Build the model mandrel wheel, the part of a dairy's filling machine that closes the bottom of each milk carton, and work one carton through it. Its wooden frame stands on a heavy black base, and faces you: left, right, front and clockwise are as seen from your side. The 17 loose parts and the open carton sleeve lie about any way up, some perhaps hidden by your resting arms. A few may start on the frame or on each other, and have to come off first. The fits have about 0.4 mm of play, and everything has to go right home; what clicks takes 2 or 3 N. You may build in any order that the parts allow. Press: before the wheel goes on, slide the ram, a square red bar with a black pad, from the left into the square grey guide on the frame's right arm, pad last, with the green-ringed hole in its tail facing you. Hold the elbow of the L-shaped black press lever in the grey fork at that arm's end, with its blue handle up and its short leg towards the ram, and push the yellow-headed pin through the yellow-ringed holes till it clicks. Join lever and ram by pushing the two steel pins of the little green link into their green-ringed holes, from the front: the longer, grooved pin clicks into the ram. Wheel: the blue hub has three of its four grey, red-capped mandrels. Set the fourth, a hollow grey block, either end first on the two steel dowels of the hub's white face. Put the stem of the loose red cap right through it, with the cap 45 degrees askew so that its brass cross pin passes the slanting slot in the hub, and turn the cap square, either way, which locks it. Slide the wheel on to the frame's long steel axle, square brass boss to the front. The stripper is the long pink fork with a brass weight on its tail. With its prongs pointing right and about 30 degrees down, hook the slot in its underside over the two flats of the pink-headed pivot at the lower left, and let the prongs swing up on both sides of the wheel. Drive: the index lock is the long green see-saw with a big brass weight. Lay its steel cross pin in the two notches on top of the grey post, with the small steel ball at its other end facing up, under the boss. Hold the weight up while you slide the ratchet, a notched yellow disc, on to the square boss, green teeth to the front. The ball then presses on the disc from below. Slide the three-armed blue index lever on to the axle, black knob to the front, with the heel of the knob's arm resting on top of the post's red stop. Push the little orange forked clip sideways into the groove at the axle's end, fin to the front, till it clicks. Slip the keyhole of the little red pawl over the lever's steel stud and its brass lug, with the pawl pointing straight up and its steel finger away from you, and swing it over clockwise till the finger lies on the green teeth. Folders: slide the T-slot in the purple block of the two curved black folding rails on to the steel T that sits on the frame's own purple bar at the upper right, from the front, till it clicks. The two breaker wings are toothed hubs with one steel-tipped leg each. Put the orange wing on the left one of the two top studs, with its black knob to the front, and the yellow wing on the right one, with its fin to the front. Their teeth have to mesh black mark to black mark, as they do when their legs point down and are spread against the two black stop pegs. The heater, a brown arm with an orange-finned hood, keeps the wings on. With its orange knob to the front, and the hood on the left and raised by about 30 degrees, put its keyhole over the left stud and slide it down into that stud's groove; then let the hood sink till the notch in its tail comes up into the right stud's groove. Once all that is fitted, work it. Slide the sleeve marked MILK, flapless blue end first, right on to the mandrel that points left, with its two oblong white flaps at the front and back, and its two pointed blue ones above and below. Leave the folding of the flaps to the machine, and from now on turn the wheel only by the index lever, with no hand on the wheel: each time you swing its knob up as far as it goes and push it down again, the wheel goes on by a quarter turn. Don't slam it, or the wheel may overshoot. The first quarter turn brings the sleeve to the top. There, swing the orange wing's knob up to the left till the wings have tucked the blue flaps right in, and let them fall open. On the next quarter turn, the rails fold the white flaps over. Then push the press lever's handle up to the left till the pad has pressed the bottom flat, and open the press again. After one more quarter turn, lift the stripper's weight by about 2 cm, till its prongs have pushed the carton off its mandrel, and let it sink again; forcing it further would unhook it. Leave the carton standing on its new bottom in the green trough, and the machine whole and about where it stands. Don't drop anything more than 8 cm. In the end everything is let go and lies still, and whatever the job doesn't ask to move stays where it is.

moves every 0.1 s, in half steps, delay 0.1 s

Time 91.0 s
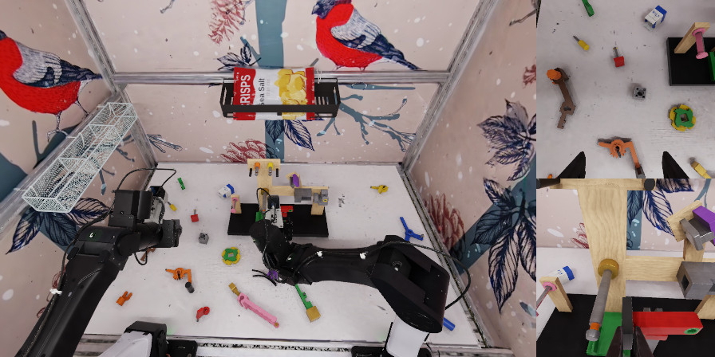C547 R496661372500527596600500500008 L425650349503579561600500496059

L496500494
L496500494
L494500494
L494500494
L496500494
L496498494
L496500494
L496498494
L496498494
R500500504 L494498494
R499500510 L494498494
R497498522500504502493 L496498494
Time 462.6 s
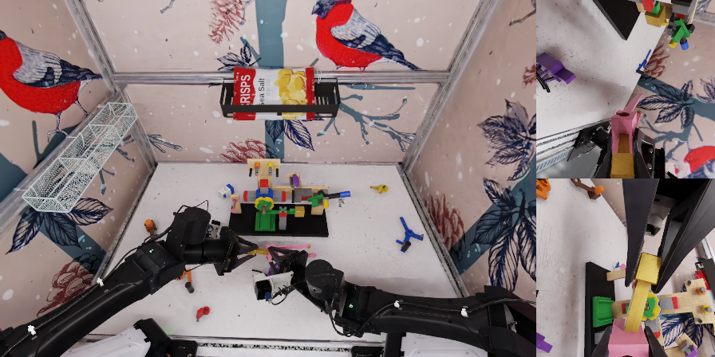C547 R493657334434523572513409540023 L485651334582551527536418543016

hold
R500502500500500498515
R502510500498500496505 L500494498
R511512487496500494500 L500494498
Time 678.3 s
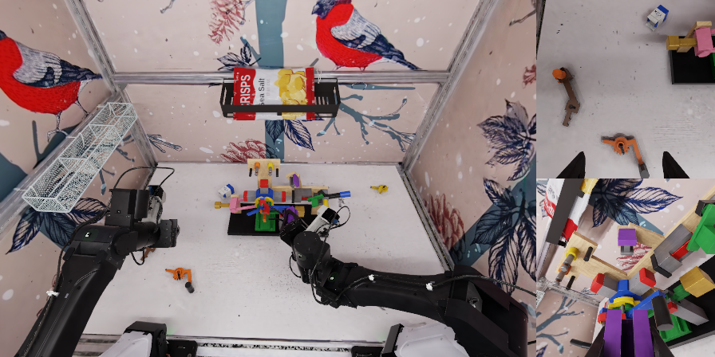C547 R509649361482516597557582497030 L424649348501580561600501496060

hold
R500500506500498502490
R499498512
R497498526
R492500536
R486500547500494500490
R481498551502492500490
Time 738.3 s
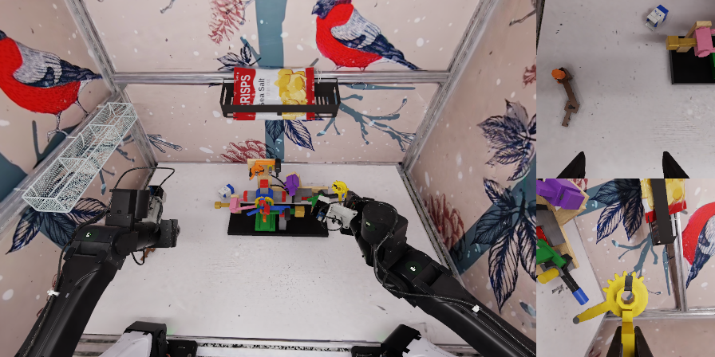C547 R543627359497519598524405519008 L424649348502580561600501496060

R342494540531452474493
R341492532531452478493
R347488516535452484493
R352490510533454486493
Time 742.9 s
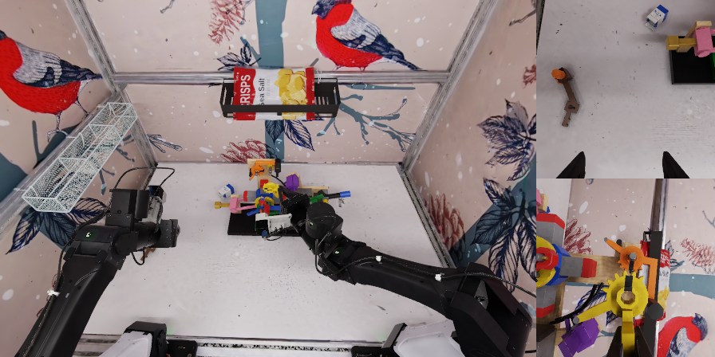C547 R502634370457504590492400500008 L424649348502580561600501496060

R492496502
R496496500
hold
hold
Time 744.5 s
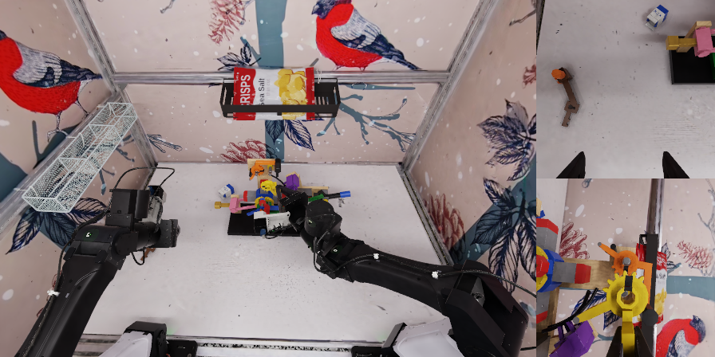C547 R500633371456502590493400499008 L424649348502580561600501496060

R503504516
R503506516
R503504518
R503504520
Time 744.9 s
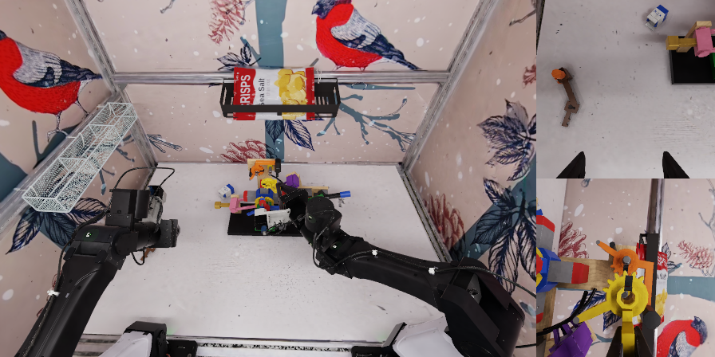C547 R501633373455502589493400499008 L424649348502580561600501496060

R503504518
R503504518
R503504514
R503506512
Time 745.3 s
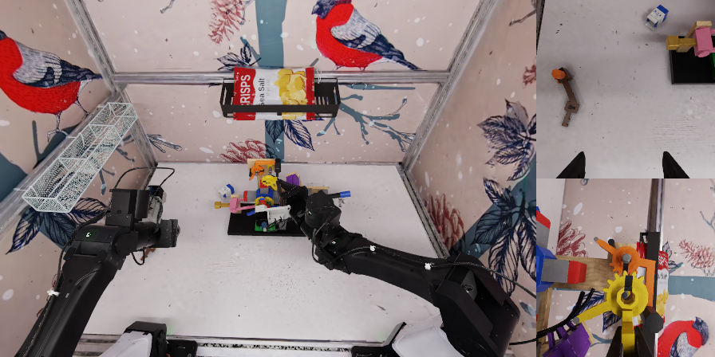C547 R501633376455502589493400499008 L424649348502580561600501496060

R502506508
R502506506
R502506504
R502504504
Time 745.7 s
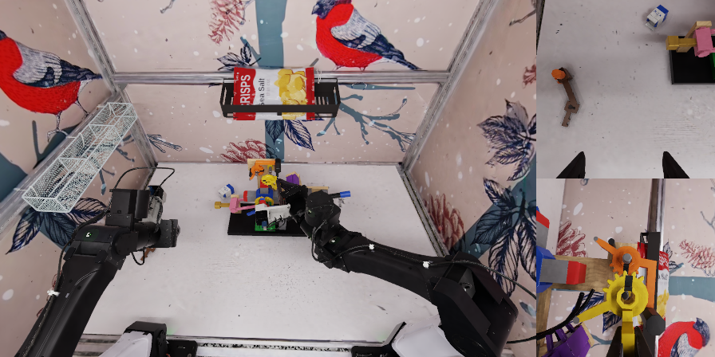C547 R501633376455502589493400499008 L424649348502580561600501496060

R502504504
R502504504
R502504504
R502504504
R502504504
R502502502
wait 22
R500500502
R502500504
R502500504
R502500506
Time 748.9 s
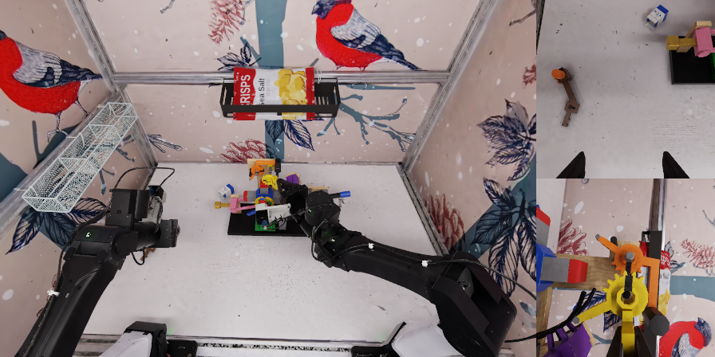C547 R501633377456503590493400500008 L424649348502580561600501496060

hold
hold
hold
hold
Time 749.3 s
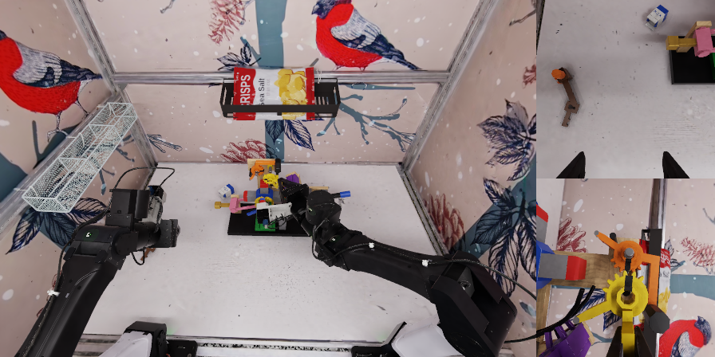C547 R502633378456503590493400499008 L424649348502580561600501496060

hold
hold
R498504500
R498504500
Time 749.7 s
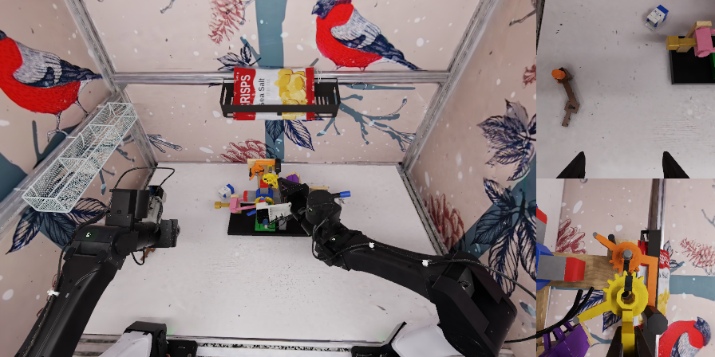C547 R501633378455502589493400499008 L424649348502580561600501496060

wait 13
R500500502
R500500504
R498500502
hold
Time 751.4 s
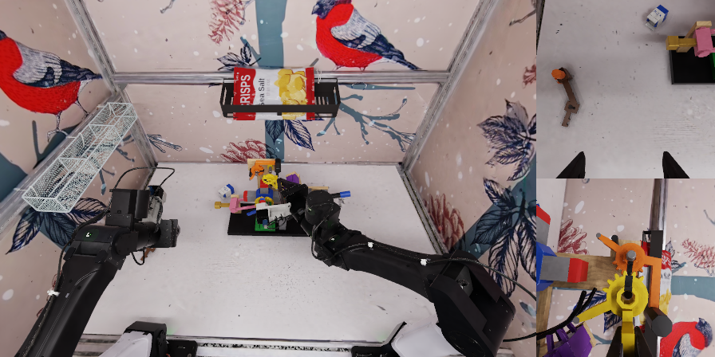C547 R501634378455503589493400500008 L424649348502580561600501496060

R500496502
R500494500
R500494502
R500494500
R500494500
R500494500
R500494502
R500494500
R500494500
R500494500
R500494500
R500494500
R500494502
R500494500
R500494500
hold
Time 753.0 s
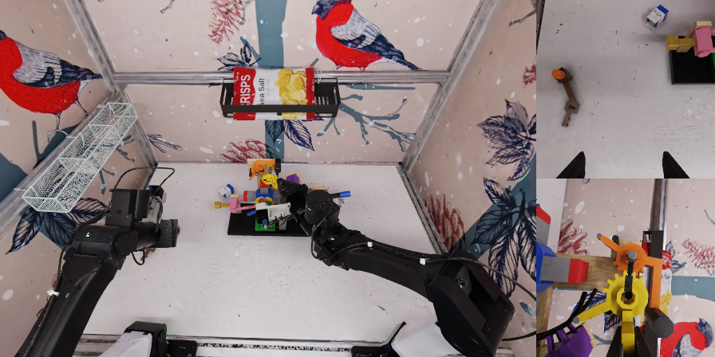C547 R501634378455503589493400500008 L424649348502580561600501496060

hold
hold
hold
hold
hold
hold
hold
R502498500
R502498502
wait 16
R500500502
R500500504
R500500506
R498502508
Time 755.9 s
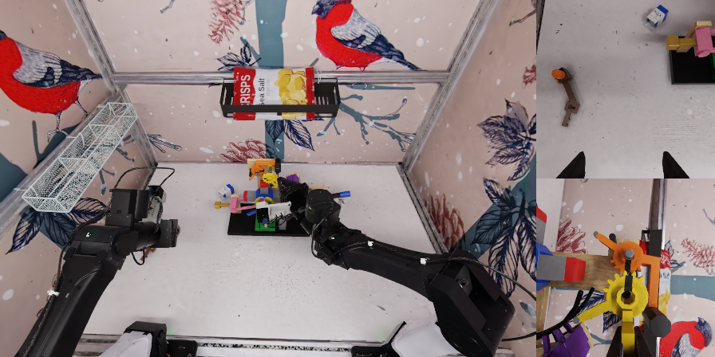C547 R501633379455502589493400499008 L424649348502580561600501496060

R499504510
R499506512
R499508512
R501508512
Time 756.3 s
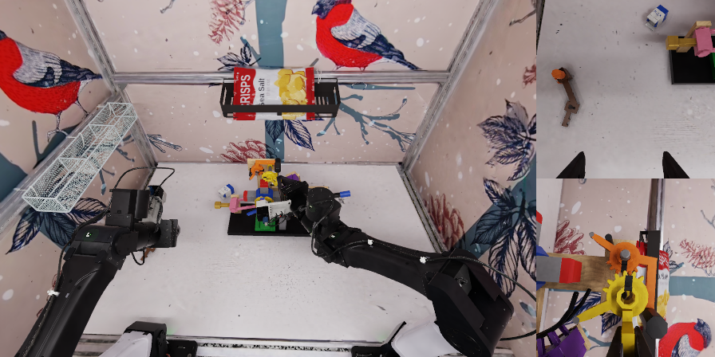C547 R501632379454502589494400499008 L424649348502580561600501496060

R501508512
R503508512
R505508510
R507508510
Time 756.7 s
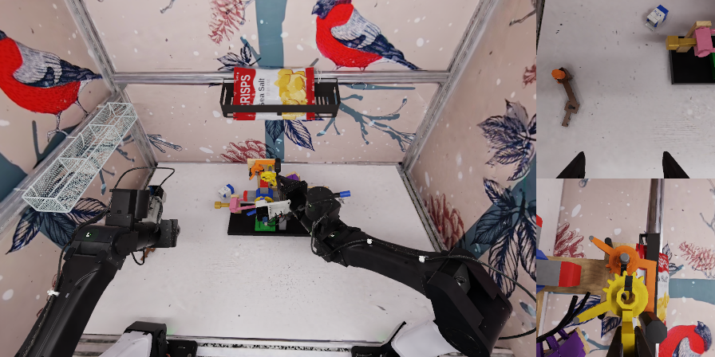C547 R500632379453502588494400499008 L424649348502580561600501496060

R507508510
R507508510
R507508510
R507508510
R504506504
R502504500
R500502494
R500502494
R499502488
R503504484500508500493
R505504484500508498493
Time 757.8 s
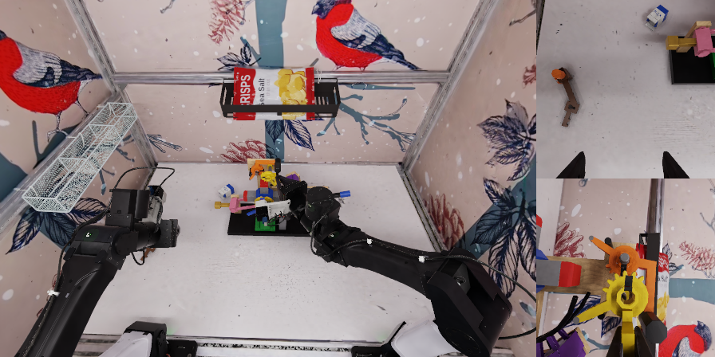C547 R500632379454502589494400499008 L424649348502580561600501496060

R507506480500506498493
R507508476
R507508474
R505508474
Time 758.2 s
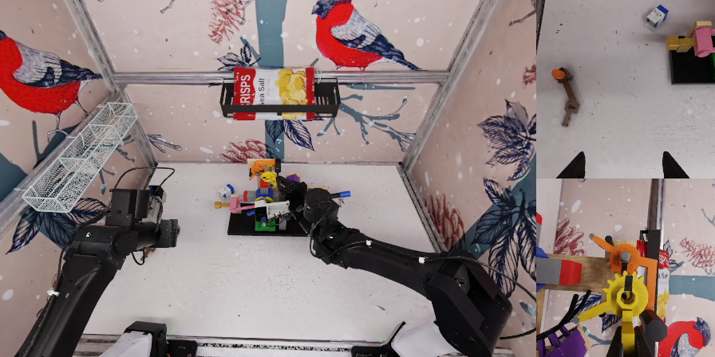C547 R501632379456502590494400499008 L424649348502580561600501496060

R503506474
R501506476
R501506478
R501504478
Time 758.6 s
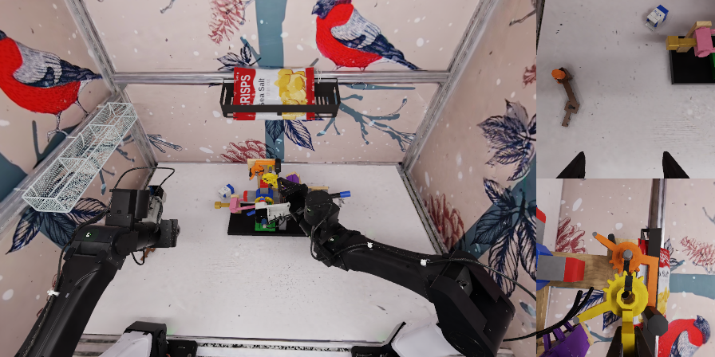C547 R501633378457502590493400499008 L424649348502580561600501496060

R501506478
R501506478
R499506480
R499504480
R499504480
R499504480
R499504480
R499504480
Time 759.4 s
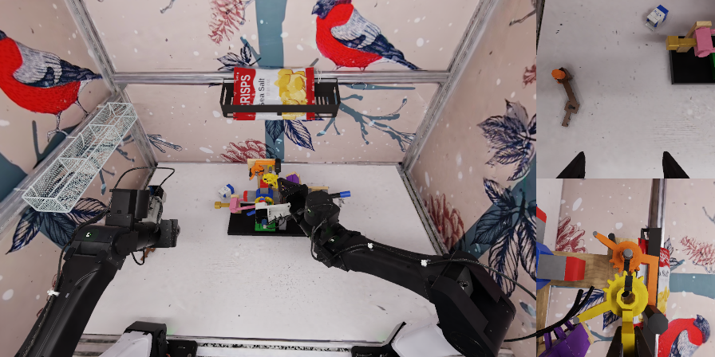C547 R501633377457502590493400499008 L424649348502580561600501496060

R499502484
R500502492
hold
R500504498
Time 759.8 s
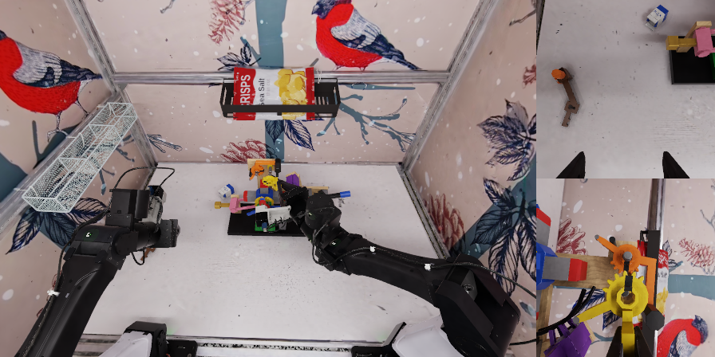C547 R501633375456502590493400499008 L424649348502580561600501496060

R500504498
R500504498
R500504498
R500504498
R500504498
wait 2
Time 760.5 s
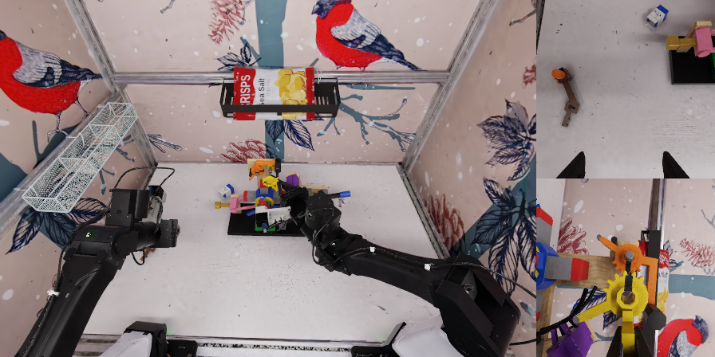C547 R501633375456502590493400499008 L424649348502580561600501496060

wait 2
R500500506
R501498512500498502493
R501498512
R501498514
R501500516
R499502516
R497502514
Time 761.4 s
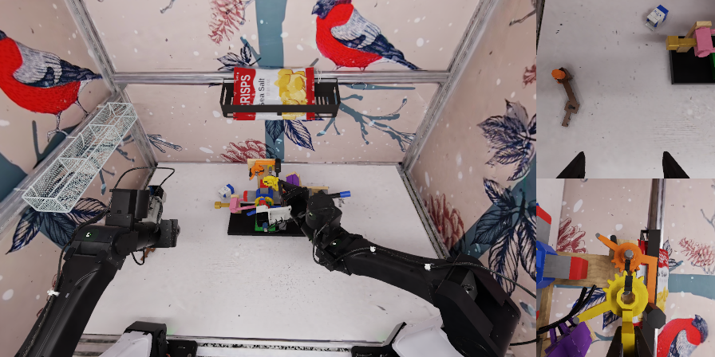C547 R502633376456502590493400499008 L424649348502580561600501496060

R495502512
R495502512
R495504512
R495504512
R495502512
R495504512
R497504512
R495504512
R495504512
R495504512
R497504512
R495504512
R495502510
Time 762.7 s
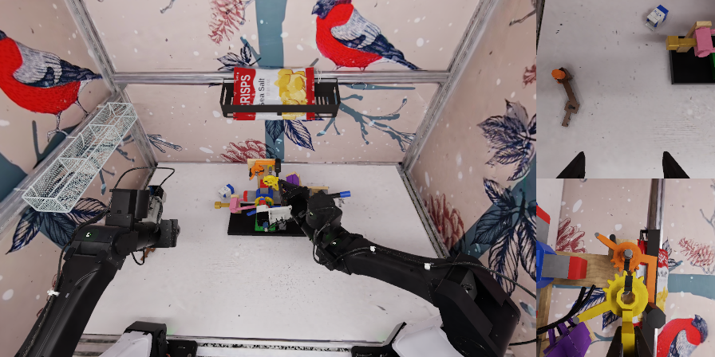C547 R502633376456501590493400498008 L424649348502580561600501496060

R495500510
R496498508
R496498508
R497498510
R497498510
R497498510
R497498510
R496498508
R496498508
R496496504
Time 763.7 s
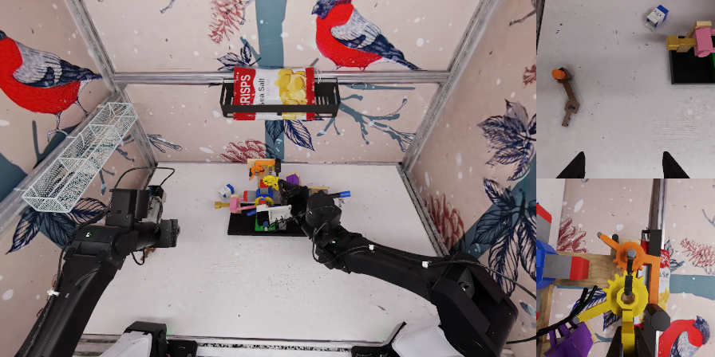C547 R502634377456502590493400499008 L424649348502580561600501496060

R496496504
R498496502
R498496502
R498496502
R498496502
R498496502
R498496502
R498498502
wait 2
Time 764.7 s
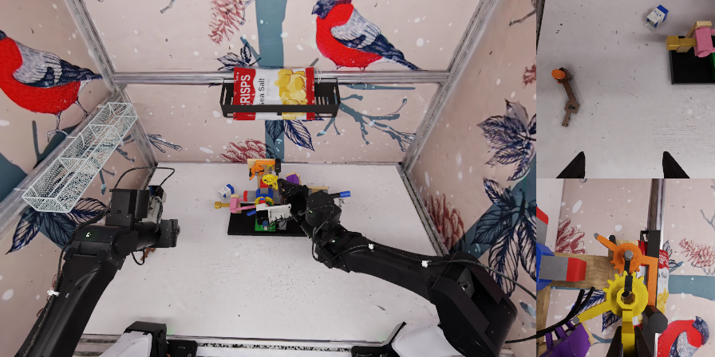C547 R501633377456502590493400498008 L424649348502580561600501496060

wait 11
R500498502
R498498502
R498500504
R500502504
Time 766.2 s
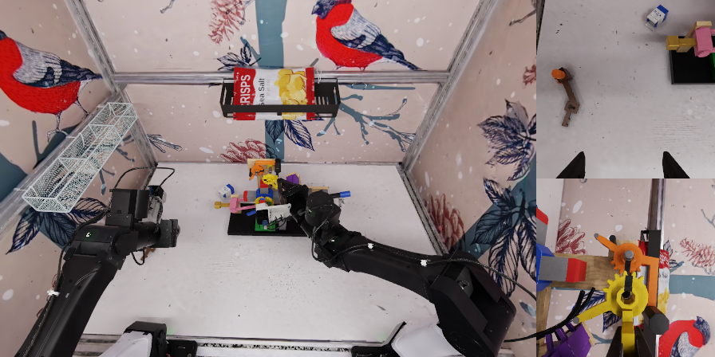C547 R501633377456502590494400499008 L424649348502580561600501496060

hold
hold
hold
hold
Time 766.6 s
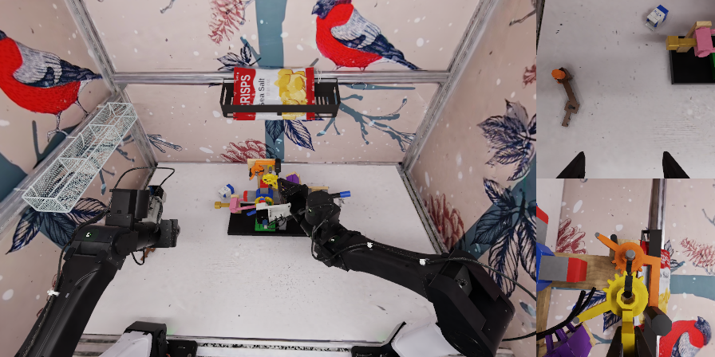C547 R501633378456502590494400499008 L424649348502580561600501496060

R500498500
hold
R500498502
R500500504
R500500506
R500502508
R500500508
R500500508
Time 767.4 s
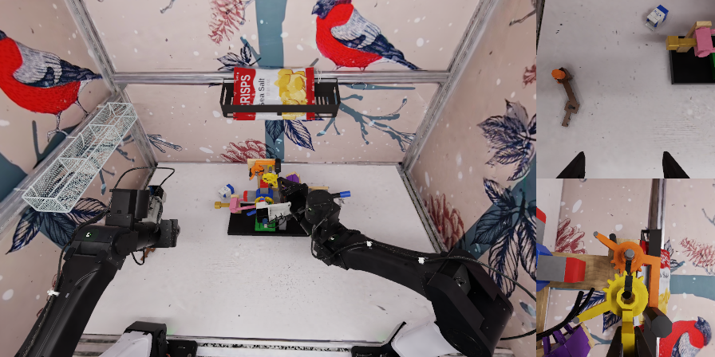C547 R501633379456502590494400499008 L424649348502580561600501496060

R500500508
R498500508
R498500508
R500500506
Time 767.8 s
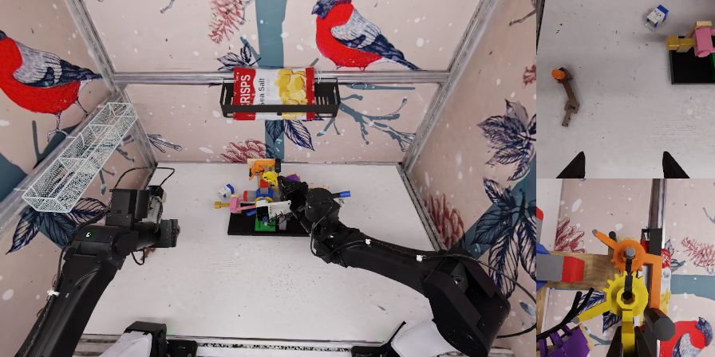C547 R501633380456502590494400499008 L424649348502580561600501496060

hold
hold
hold
hold
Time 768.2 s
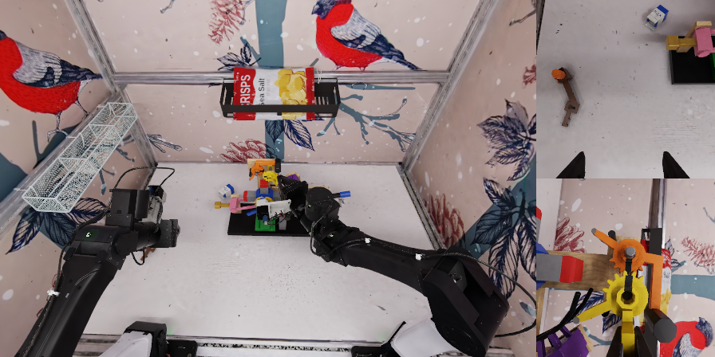C547 R502633381456502590494400499008 L424649348502580561600501496060

R498500504
R498500506
R499500510
R499500512
R499500514
R499500516
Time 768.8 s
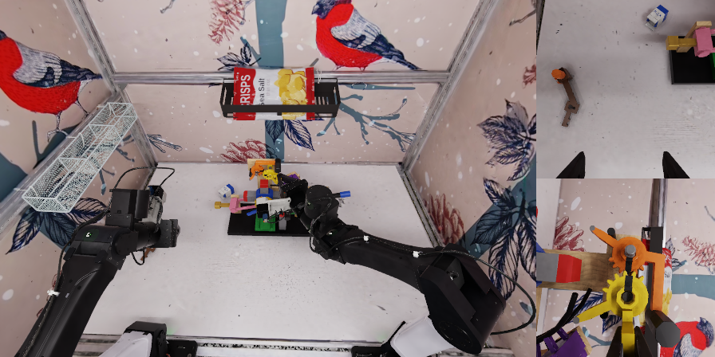C547 R502633383456502590494400499008 L424649348502580561600501496060

R499500514
R499500512
R499500512
R499500512
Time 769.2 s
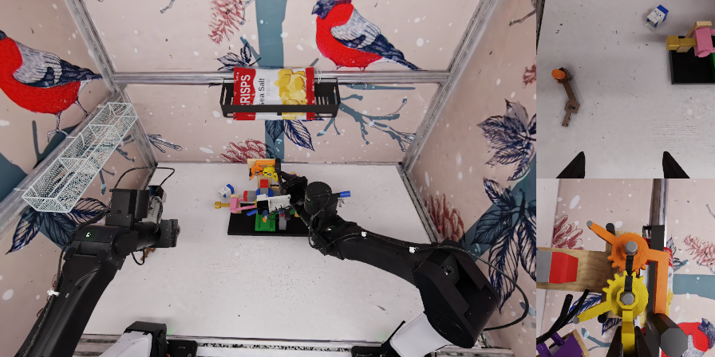C547 R502633385456502590494400499008 L424649348502580561600501496060

R499500510
R498500508
hold
hold
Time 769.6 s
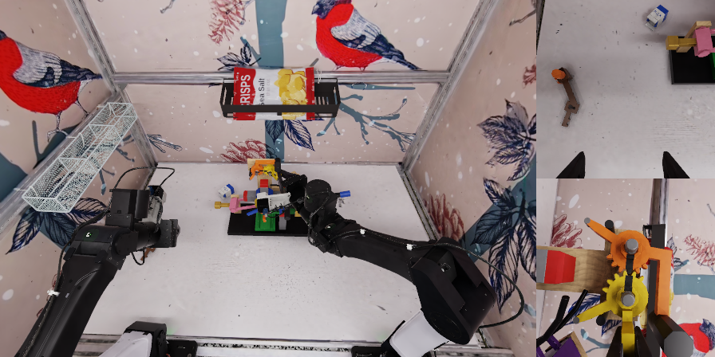C547 R502633387456502590494400499008 L424649348502580561600501496060

hold
hold
R498500500500500500514
R498500500500500500506
R500500500500500500511
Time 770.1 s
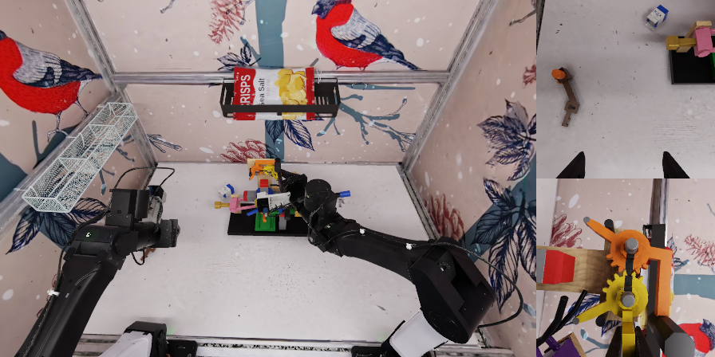C547 R502633387456501590494400499013 L424649348502580561600501496060

hold
R500504498
R500504498
R500506498
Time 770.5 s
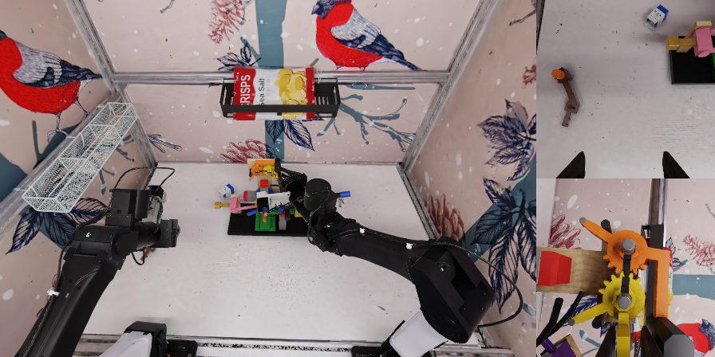C547 R502633387456501590494400498019 L424649348502580561600501496060

R500506498
R500506498
R500506498
R500504498
R500504498
R500504498
R500504498
R500504498
R502504500
R502504500
R502504500
R500506498
R500504498
R500506498
R500504498
R500504500
R502504500
R502504500
R500504498
R500504498
R500504498
R500504500
R500504498
R502504500
R502504500
R500504500
R502504492 L491504513495508514500
R505504484 L479506523491518528500
R514506467 L459512550481534551492
R525508451496500500500 L440518569472544568492
R539498446494502504507 L424528582462556576490
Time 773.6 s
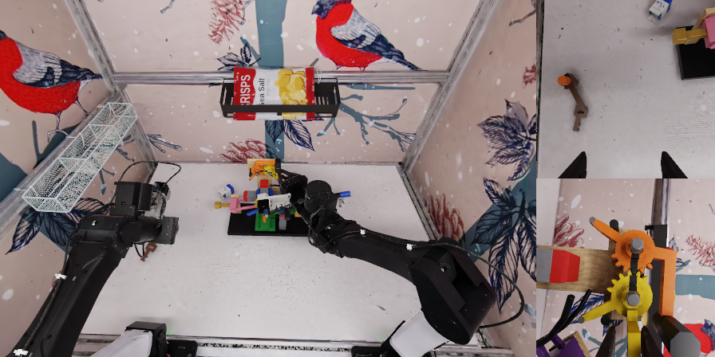C547 R502634385456503590493400500019 L422651353496583555598514486055

R546496454490502507507 L416538583456564578495
R550504469482506507511 L408546577450570575500
R553516481476506507507 L406552573446576571500
R563524487470508508510 L403566567439576563500
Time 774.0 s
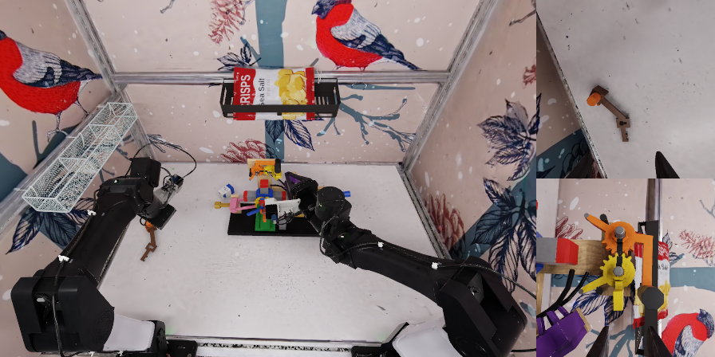C547 R508631379456502590498400501030 L409659368480590538580537454048

R569532484466508510507 L403576561435576558500
R581536474459510514510 L412580549442564543500
R588540465453512521507 L422582538452552533500
R604546450445518527510 L443562517467534520500
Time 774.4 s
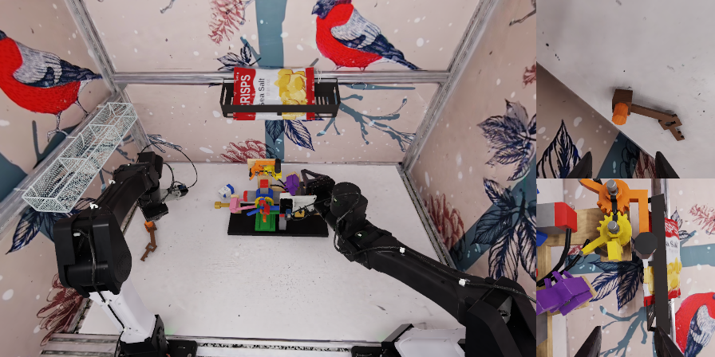C547 R520630378462510592507401513042 L395673379467592519550534421048

R611556436440520531507 L462544508481522513500
R618568416434524540510 L480518503490512507500
R619578400430528544507 L490508501496508504500
R612586386429534550507 L494508496494504502500
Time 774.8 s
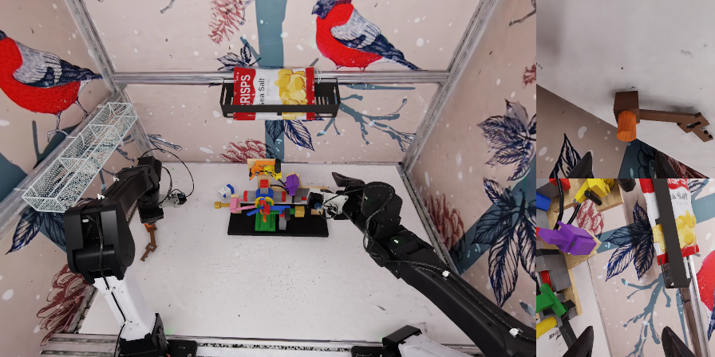C547 R539630370472523593528409531054 L390680381463592514539529413048

R604590376427538556500 L494508494494502502500
R584596391427546562500 L493510490492500502500
R569598408427552566500 L495510490494500500500
R549594433427558568500 L495510490494500500500
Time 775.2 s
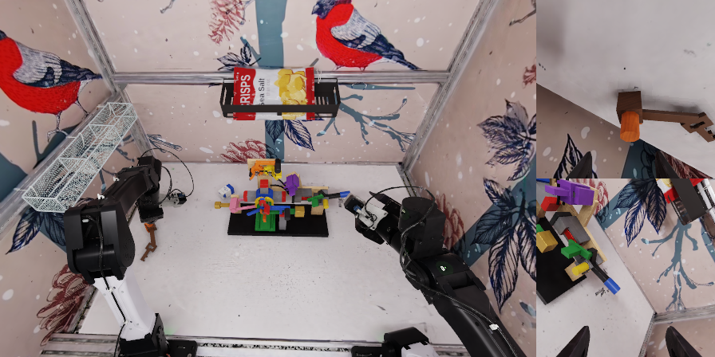C547 R556635354483539590559431541059 L390680382463592515538530412048

R543580448430564570500 L495510490494500500500
R542562456437574567500 L495510490492500500500
R546554456439580563500 L495510488492500500500
R544548454445582557500 L495510488492500500500
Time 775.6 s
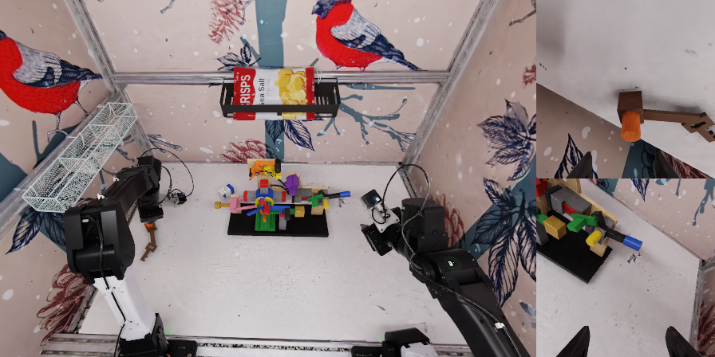C547 R562644349491562578588469535059 L390679382463592515538530412048

R546540454450582549500 L495510488492498500500
R536532458464564536500 L495510488492498500500
R530522464473548523500 L495510488492498500500
R520514471483530513500 L495510488492500500500
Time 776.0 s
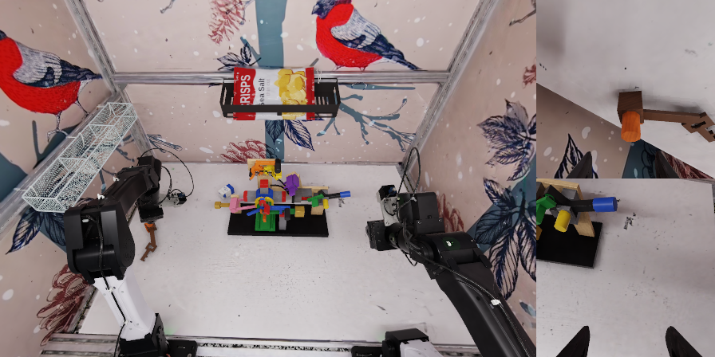C547 R566649346500577564600496505059 L390680382463592515537530412048

R513508479488518505500 L495510488492500500500
R511506481492510500500 L497508490494500500500
R509504483494506498500 L497506490
R507502486494504498500 L497506490
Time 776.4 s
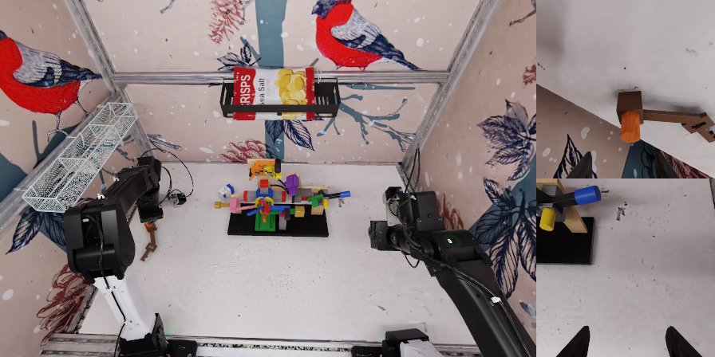C547 R568650344502579561600501496059 L389680382463592515538529412048

R507502488496502496500 L497506490494500500500
R507500488 L497506490494500500500
R507502488 L497506490494500500500
R507502488 L497506490494500500500
R507502488 L497506490494500500500
R507502488 L497506490
R507502488 L500506492
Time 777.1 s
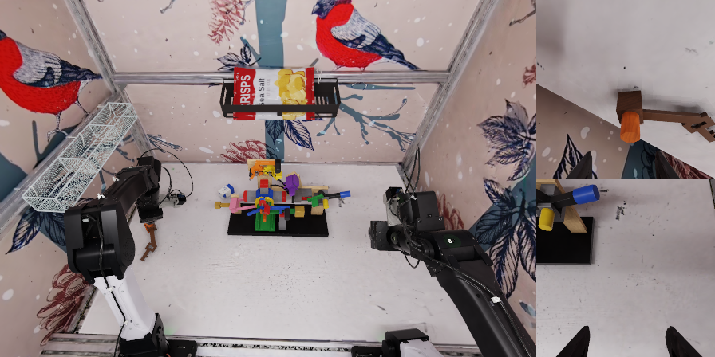C547 R568650344502580560600501495059 L389680382463592514538529412048

R505502490 L500504496
R504500492 L502504496
R504498494 L502502496
R502496496 L502502496
